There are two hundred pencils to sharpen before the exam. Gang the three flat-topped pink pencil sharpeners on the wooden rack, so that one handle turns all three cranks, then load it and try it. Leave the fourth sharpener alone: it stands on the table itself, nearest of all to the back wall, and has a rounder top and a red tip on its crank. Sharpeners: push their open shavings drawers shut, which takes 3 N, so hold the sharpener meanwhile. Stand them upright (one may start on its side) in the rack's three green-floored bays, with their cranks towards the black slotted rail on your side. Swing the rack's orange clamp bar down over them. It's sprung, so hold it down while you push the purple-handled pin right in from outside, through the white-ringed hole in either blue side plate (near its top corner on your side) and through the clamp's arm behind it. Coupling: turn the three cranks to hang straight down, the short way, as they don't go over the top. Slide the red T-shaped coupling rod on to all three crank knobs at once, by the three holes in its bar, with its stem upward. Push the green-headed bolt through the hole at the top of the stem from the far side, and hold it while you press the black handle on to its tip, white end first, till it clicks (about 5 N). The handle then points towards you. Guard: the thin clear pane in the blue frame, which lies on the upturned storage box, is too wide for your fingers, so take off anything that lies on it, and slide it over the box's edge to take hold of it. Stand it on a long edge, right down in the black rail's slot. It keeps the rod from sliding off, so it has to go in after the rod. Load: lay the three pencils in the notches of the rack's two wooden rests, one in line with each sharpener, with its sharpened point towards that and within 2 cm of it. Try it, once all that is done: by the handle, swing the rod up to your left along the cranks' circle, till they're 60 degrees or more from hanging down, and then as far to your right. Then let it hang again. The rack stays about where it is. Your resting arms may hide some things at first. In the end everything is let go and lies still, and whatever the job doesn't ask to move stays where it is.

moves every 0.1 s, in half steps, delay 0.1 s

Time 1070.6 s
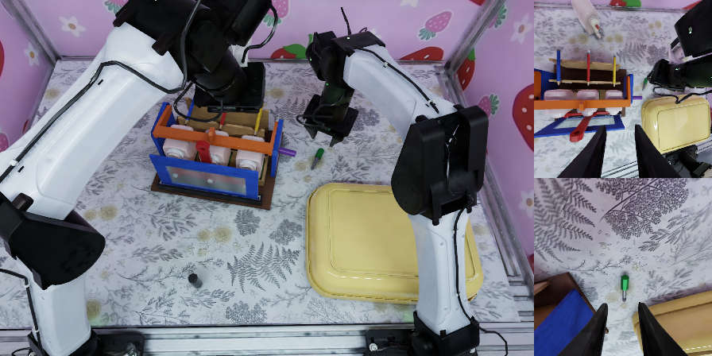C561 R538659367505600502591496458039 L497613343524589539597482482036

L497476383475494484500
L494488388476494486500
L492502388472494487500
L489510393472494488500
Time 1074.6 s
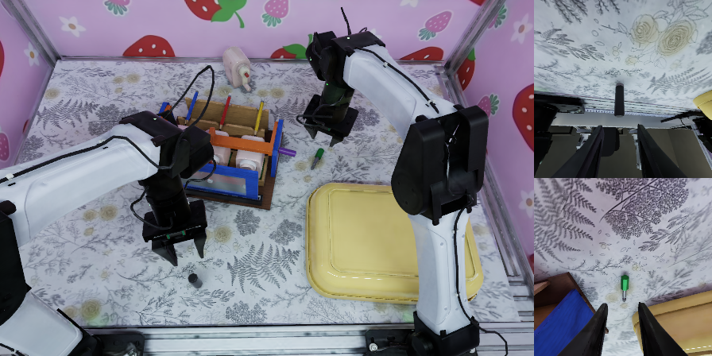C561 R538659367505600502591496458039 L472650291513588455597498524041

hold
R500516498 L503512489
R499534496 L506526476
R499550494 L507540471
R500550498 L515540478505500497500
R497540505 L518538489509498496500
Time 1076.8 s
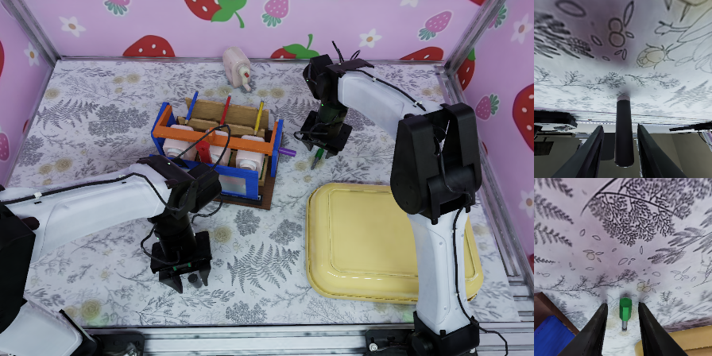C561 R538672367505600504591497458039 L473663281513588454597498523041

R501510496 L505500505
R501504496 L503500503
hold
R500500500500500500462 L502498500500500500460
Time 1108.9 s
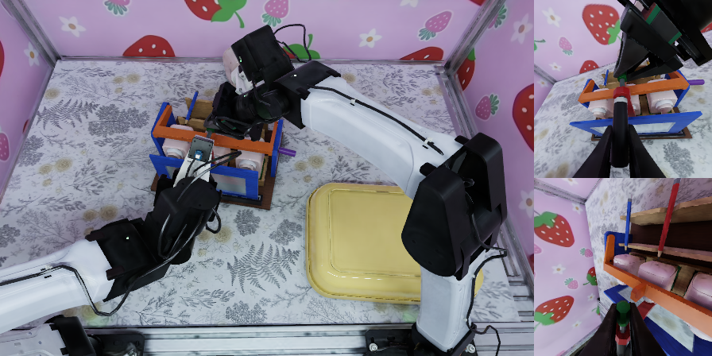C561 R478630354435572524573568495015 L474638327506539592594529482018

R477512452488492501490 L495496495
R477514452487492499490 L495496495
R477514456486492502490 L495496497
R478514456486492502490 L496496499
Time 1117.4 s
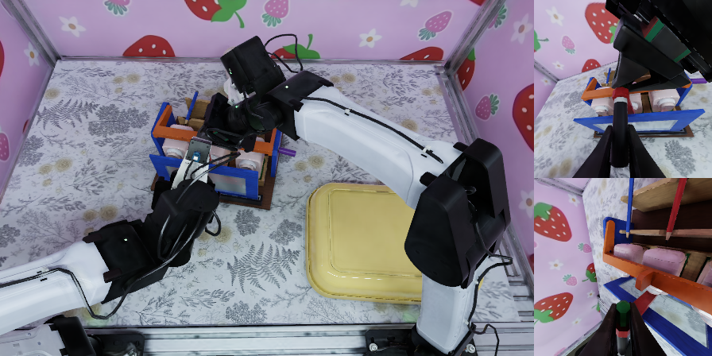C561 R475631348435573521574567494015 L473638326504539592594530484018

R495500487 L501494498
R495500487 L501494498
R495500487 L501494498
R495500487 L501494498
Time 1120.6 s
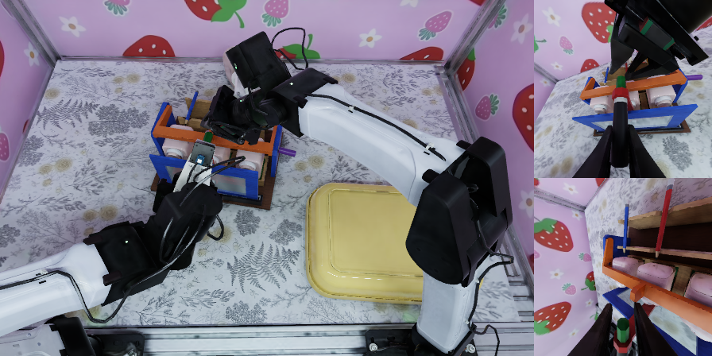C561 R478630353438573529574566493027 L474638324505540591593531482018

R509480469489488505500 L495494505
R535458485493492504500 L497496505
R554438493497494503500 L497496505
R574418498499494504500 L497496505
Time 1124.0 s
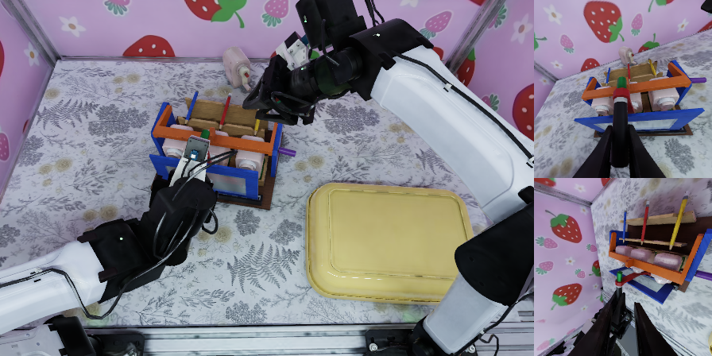C561 R499611349434572521573568495027 L472637326505541591594529482018

R500506500 L463478501
R498506500 L468476502
L471474501
L475472500
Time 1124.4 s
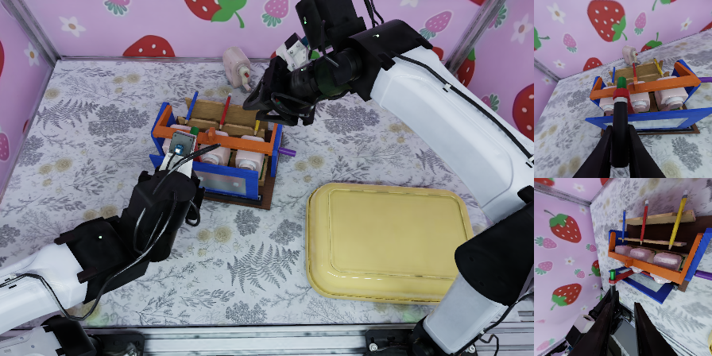C561 R499611349434572521573568494027 L467635326505542591594529482018

L478468502
L480464503506498500490
L483464504508498498490
L483464506508496498490
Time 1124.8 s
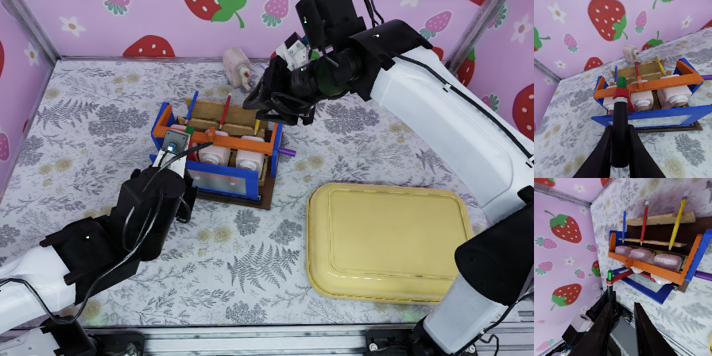C561 R499611349434572522573568494027 L465634326505543590593530480017

L485464506510496498490
L487466507510496498490
L489466507510496498490
L489466507509496496490
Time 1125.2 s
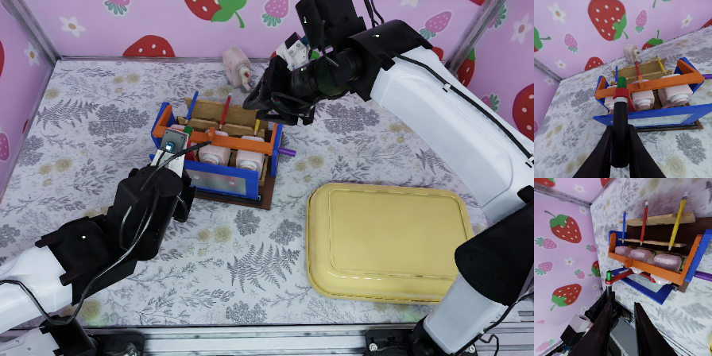C561 R499611349435572522573568494027 L464634326505543590593530480017

L489468507509496496490
L491470506509496496490
L498474507507498496490
L501480506507498496490
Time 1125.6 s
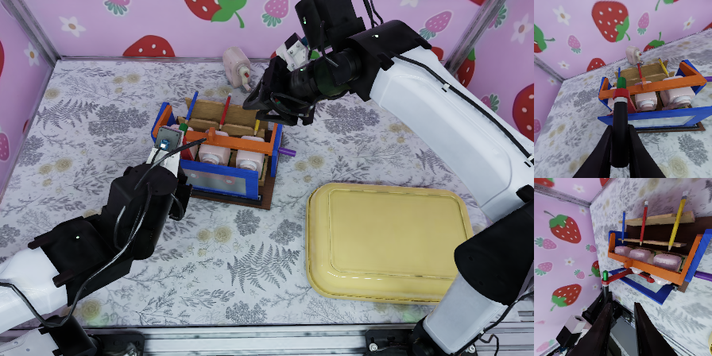C561 R499612349435573521573568494027 L463632326504542591593530481018

L501484506505498497490
L503488503
L503488503
L505490503
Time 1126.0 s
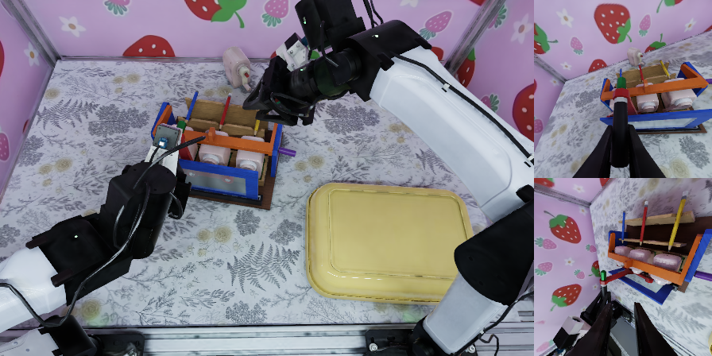C561 R499612349435573521573568494027 L462631326503541591594531483018

L504492501
L504494501
L504496501
L504498501
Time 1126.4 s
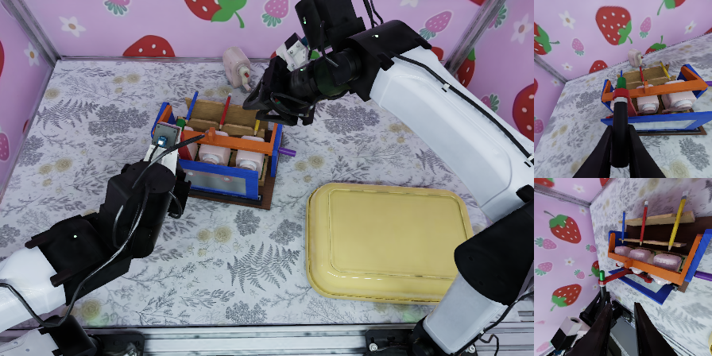C561 R499612349435573521573568494027 L462630327503540591594530483018

hold
hold
hold
hold
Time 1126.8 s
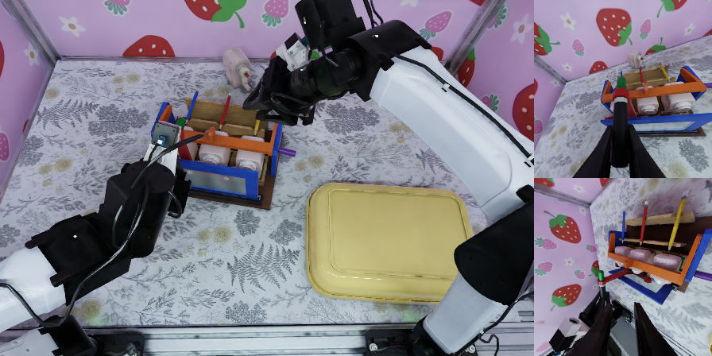C561 R499612349435573521573568494027 L463630327504540592594530484018

hold
L502508500
L506514499500502500490
L508520498
L509528496
L509540494
L511550493495502505490
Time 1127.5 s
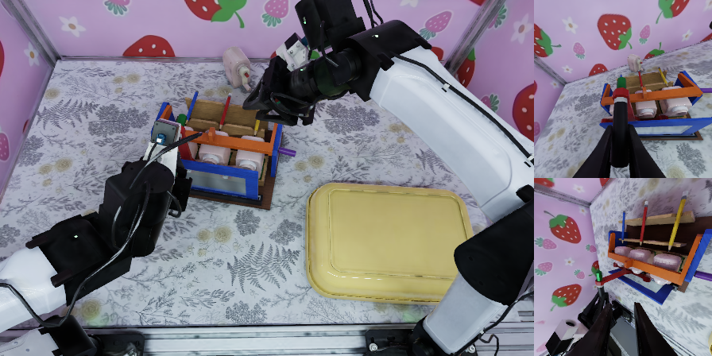C561 R499612349435573521573568494027 L464629328505537593595528484018

L512554491493502506490
L514556490491502506490
L518554489493502504490
L520554489493502504490
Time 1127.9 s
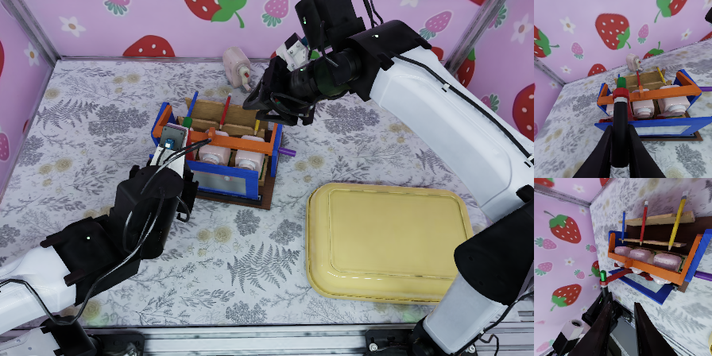C561 R499612349435573521573568494027 L466631328504536593594529484018

L526550487492502502490
L530546486492502502490
L531538486492502502490
L533532485492502502490
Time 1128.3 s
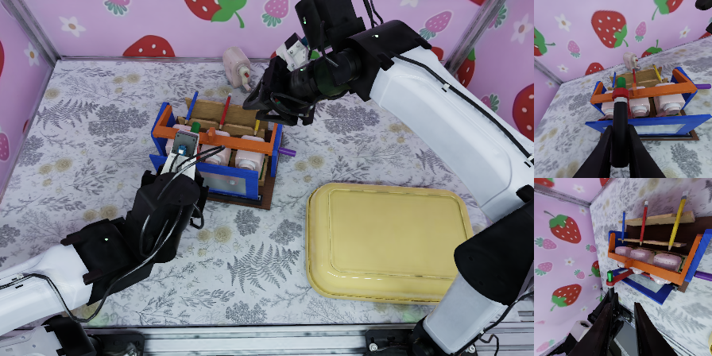C561 R499612349435573521573568494027 L470635327504537593594529485018

L540520486494502501490
L544512487494504501490
L546502486494504500490
L545490489
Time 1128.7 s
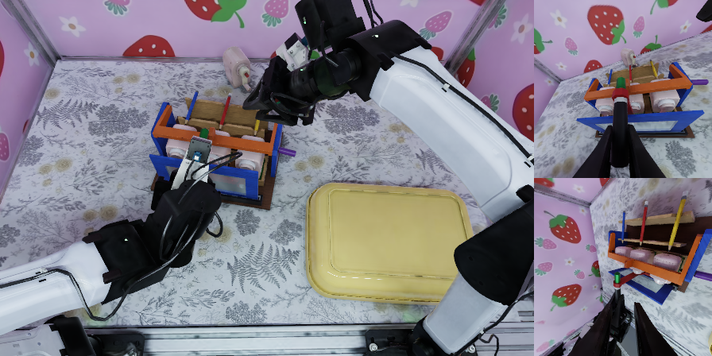C561 R499612349435573521573568494027 L474637325503539592594531484018

L537484491
L525488494
L511496493497496505490
L504504493496496509490
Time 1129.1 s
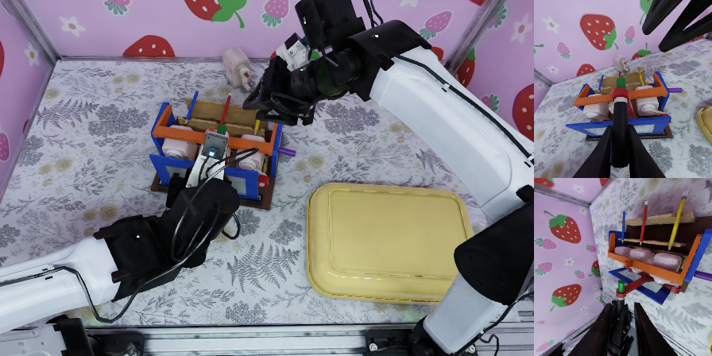C561 R499612349435573521573568494027 L482631325508538592595526482018

L500508492495496512490
L500508492495496512490
L500510492495498512490
L498514492495498512490
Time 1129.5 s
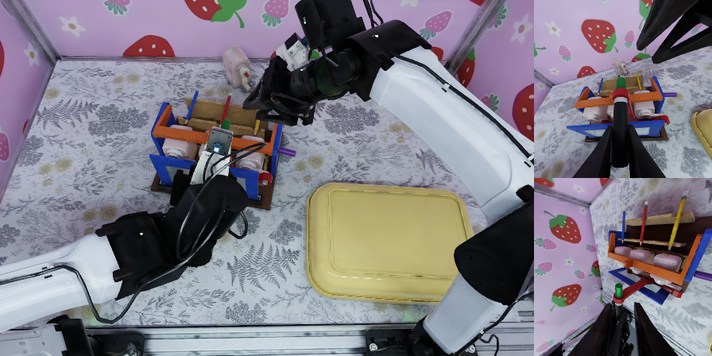C561 R499612349435573521573568494027 L484628324508537593595525482018

L496520493495498512490
L494524493495496512490
L492524494495496512490
L492524494495498512490
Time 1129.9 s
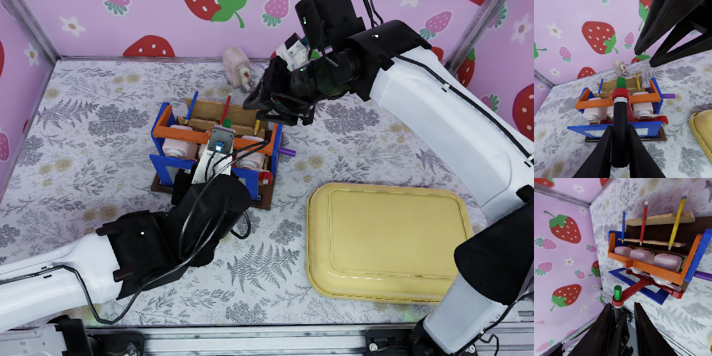C561 R499612349435573521573568494027 L484627324507537593595525483018

L492524494493498512490
L492524494493498512490
L494522493494500510490
L495518495496500507490
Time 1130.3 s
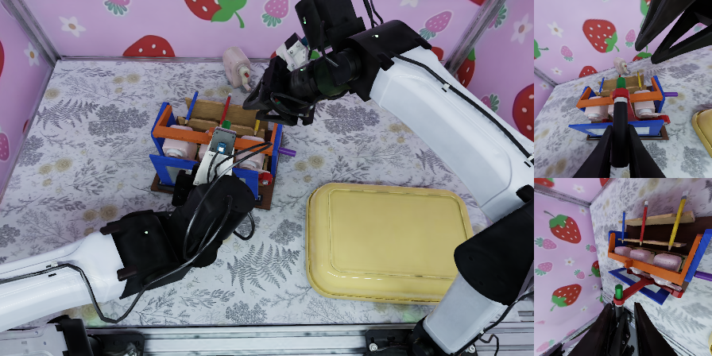C561 R499612349435573521573568494027 L484629324505538592594528483018

L495510497
L495508497
L498508499
L498506499
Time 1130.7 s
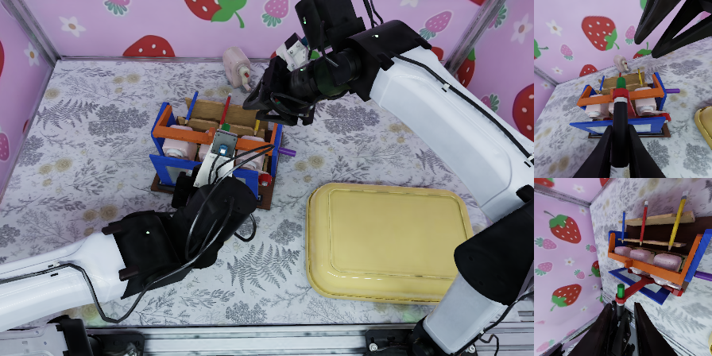C561 R499612349435573521573568494027 L483630324504539592594529483018

L498506499
L498506499
L498506499
L500504498
L500502500
hold
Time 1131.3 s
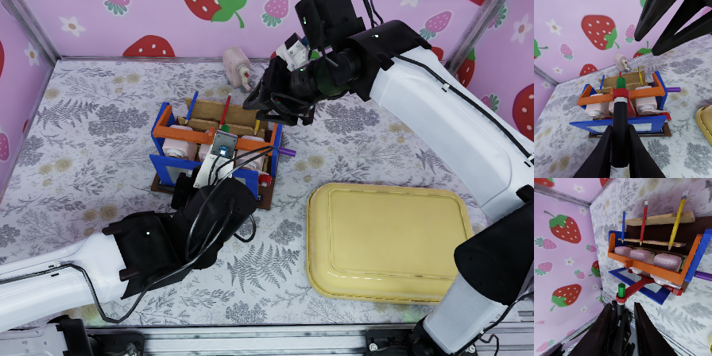C561 R499612349435573521573568494027 L483630323504540592594530483018

hold
L499508502
L495514503
L493518504
L493516506
L496512507
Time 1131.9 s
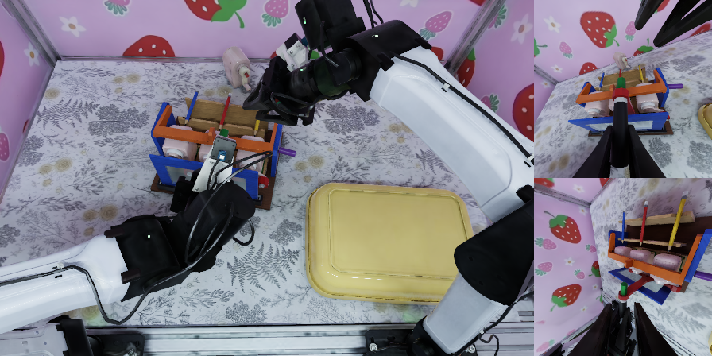C561 R499612349435573521573568494027 L482633323504540592594531483018

L494510508
L490512509
L487514507
L485514508
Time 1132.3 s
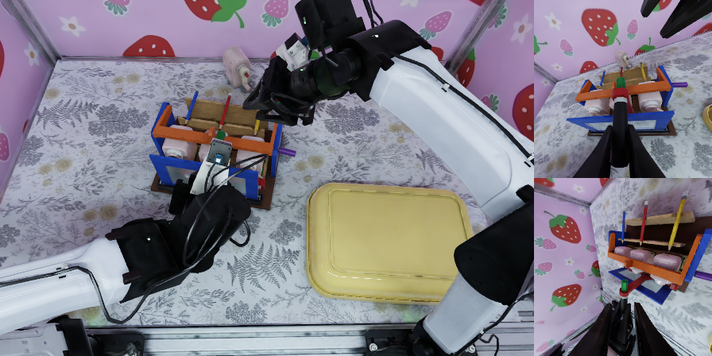C561 R499612349435573521573568494027 L481635323503539592594530485018

L483512506
L483508504498506499490
L484506504498508499490
L486504503498508499490
